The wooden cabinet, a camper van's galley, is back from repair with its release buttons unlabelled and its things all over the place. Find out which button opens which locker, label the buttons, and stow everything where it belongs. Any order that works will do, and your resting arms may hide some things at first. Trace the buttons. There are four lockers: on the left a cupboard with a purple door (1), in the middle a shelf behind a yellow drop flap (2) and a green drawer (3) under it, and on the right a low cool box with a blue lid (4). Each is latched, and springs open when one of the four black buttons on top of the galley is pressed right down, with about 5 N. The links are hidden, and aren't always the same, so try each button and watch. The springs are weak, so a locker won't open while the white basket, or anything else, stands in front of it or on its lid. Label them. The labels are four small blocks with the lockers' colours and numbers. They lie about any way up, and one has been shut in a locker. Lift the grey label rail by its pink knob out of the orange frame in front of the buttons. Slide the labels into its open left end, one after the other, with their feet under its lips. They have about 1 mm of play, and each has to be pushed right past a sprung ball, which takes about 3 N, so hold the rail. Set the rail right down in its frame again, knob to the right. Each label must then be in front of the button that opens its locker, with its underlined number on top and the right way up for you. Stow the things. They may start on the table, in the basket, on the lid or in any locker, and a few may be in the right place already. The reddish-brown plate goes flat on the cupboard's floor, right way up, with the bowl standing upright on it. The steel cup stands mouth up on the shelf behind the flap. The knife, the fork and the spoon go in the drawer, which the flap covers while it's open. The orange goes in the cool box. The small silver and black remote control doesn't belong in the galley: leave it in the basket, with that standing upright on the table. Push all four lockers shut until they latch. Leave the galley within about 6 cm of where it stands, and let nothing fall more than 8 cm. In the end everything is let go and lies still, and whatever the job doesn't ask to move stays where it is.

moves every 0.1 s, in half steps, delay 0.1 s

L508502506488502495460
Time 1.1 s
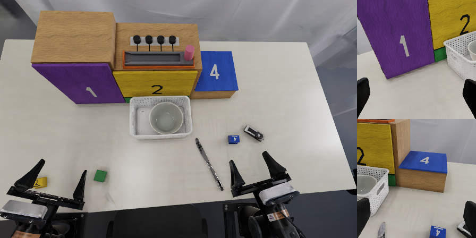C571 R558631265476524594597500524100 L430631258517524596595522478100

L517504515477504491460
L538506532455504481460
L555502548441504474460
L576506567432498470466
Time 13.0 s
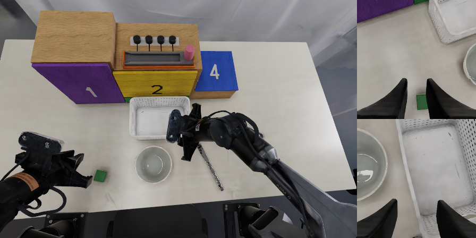C571 R506646286462592513515492599041 L439626265515587548595500469018

R450532501487464491500 L494508496
R474520496490480495500 L494508496
R488510495494490500500 L494508496
R496502496 L494508498
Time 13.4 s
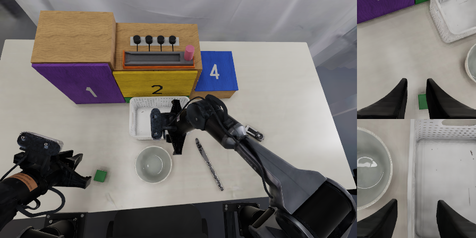C571 R499651287466594500495498600041 L439626265515587548595501469018

R496500496 L496504498
hold
hold
hold
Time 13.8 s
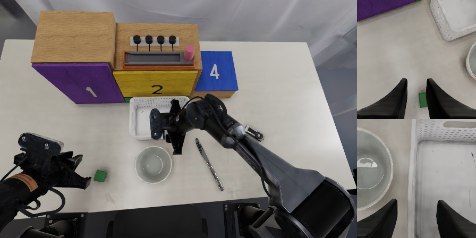C571 R498651287465594500494498600041 L438627264514587547595501469018

hold
hold
hold
hold
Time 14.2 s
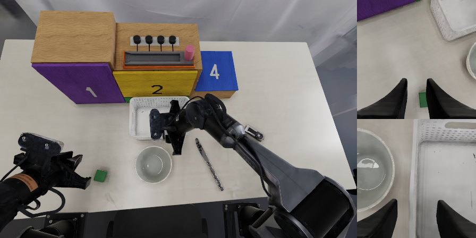C571 R498651286465594499494499600041 L438627264514587547595501469018

R494518500
R486538495
R480550495
R480554495
R482548495
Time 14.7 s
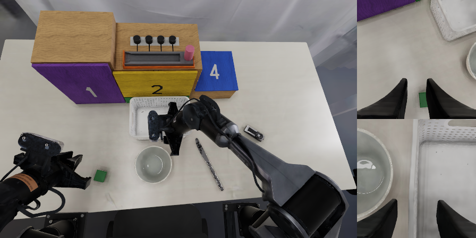C571 R496657286465594498494500600041 L438627264514587547595501469018

R486544497
R492530498
R496518498
R498508498
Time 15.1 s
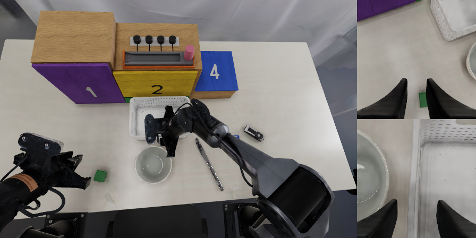C571 R494662286465594498494500600041 L438627264514587547595501469018

R500506496
R500504496
R500504498
hold
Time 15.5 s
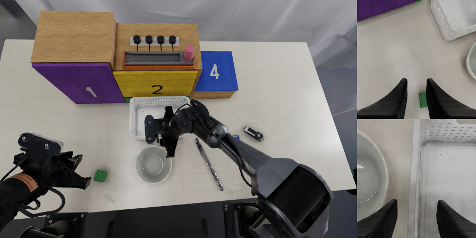C571 R494663285465594498494500600041 L438627264514587547595501469018

hold
hold
hold
R500500500498500500460
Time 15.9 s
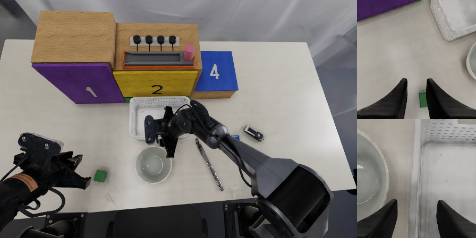C571 R494663285465594498494500600041 L438627264514587547595501469018

R500500500498500500460
R500500500500500500475
R500498500500500500495
hold
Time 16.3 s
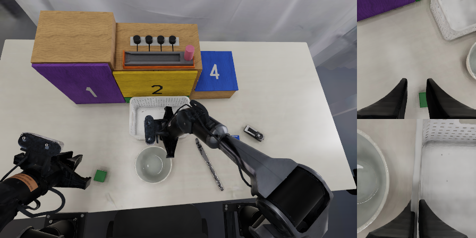C571 R494663285465594498494500600002 L438627264514587547595501469018

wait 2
R500480500
R500460500
R500452502
R500450502
